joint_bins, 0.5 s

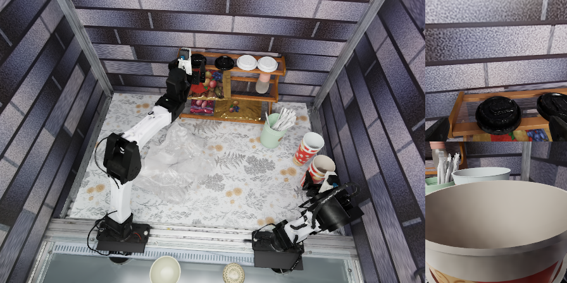R joints -62 96 6 83 -63 -5, 251 -466 126, 100 0 -7, 0 -100 -3, 78. L joints -25 119 106 15 -19 1, 593 81 381, 99 -12 6, -12 -99 -1, 94. Camera -161 -34 1002, 53 1 -85, 6 -100 2

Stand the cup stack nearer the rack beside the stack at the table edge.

128 127 128 127 128 128 207 128 128 128 128 128 128 255
